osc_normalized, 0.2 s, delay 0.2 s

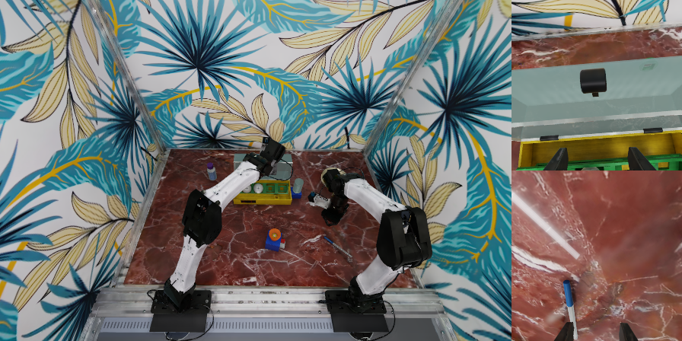R 276 -262 78, -9 -6 -99, 74 -67 -3, 34. L 491 14 178, 69 -1 -72, -7 -100 -5, 45. Camera -106 55 889, 62 -1 -78, 0 -100 1

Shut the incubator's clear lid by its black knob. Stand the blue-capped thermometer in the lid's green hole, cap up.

[-0.041, 0.020, -0.029, -0.019, 0.017, 0.008, 0.26, 0.000, 0.000, 0.000, -0.005, 0.004, 0.000, 0.05]
